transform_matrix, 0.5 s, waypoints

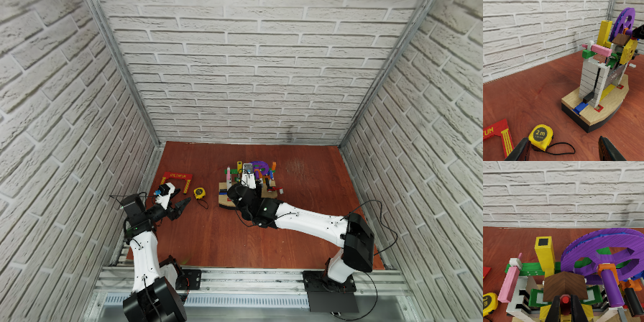R 324 30 253, 94 6 -34, 6 -100 0, 10. L 267 286 208, 74 -63 -22, -65 -76 2, 61. Camera -107 56 915, 62 -1 -79, 1 -100 2
right matrix: 0.340 0.057 0.939 0.324 0.015 -0.998 0.056 0.030 0.940 -0.005 -0.341 0.253; gripper: 0.010
left matrix: 0.180 -0.646 0.742 0.267 -0.133 -0.763 -0.632 0.286 0.975 0.015 -0.223 0.208; gripper: 0.061

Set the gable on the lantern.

right matrix: 0.347 0.059 0.936 0.334 0.015 -0.998 0.057 0.032 0.938 -0.006 -0.347 0.254; gripper: 0.000
left matrix: 0.178 -0.647 0.741 0.267 -0.132 -0.762 -0.634 0.286 0.975 0.014 -0.221 0.208
